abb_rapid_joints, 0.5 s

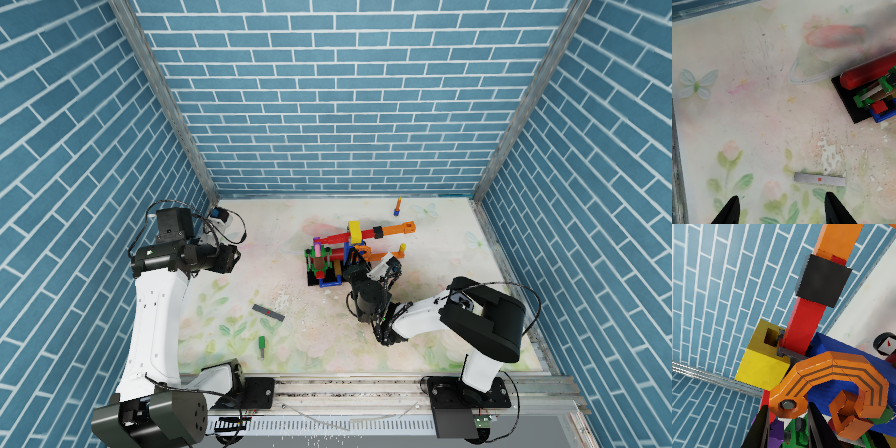R joints 60 101 37 66 52 65, 322 -17 197, 99 14 1, 6 -40 -91, 23. L joints 14 64 70 -62 17 23, 280 322 260, 59 -15 -79, -25 -97 0, 53. Camera -123 35 861, 64 0 -77, 0 -100 -1
T_ROB_R: MoveAbsJ [59.9,100.8,36.7,66.3,51.8,64.9], vmax, fine, tool0;
T_ROB_R: g_MoveTo 23.1;
T_ROB_L: MoveAbsJ [13.6,64.0,70.2,-61.5,16.6,22.7], vmax, fine, tool0;
T_ROB_L: g_MoveTo 53.2;

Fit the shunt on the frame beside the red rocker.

T_ROB_R: MoveAbsJ [59.0,101.3,37.8,65.3,50.9,65.1], vmax, fine, tool0;
T_ROB_R: g_MoveTo 0.0;
T_ROB_L: g_MoveTo 53.9;
